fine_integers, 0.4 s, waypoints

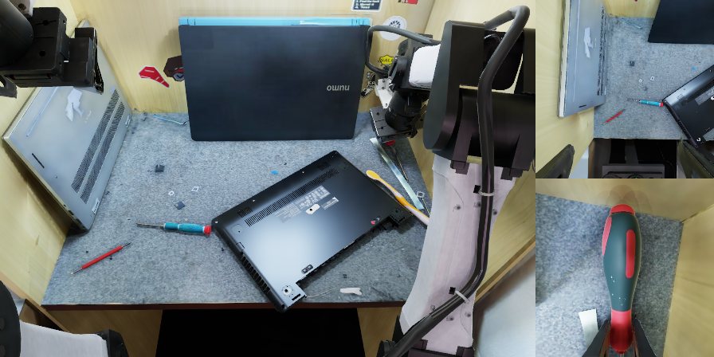R 500 -285 19, 38 -10 -92, 12 -98 16, 18. L 267 226 317, 46 -1 -89, 3 -100 2, 92. Camera -91 -4 574, 65 -2 -76, -2 -100 1
49979,-28463,1903,29432,2241,5720,1833,26749,22615,31731,30364,543,7483,9180

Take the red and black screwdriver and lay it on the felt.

48093,-28045,6187,29300,2292,6605,0,28295,20121,29800,29783,1060,7510,8604
